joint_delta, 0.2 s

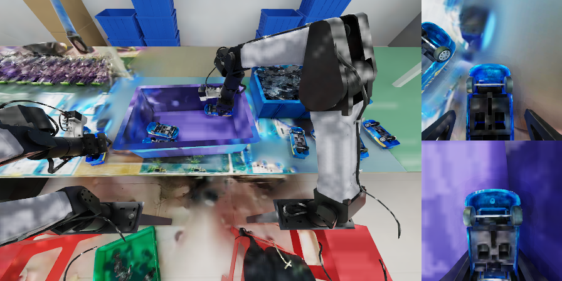R joints 29 132 107 -53 -7 -56, 422 -57 37, 11 21 -97, 99 -10 9, 50. L joints 32 68 22 -11 11 15, 235 425 34, 54 12 -83, 23 -97 0, 88. Camera -23 -1 458, 55 -1 -84, -2 -100 1

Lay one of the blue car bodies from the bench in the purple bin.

R500500500500500500489 L500500500500500500496
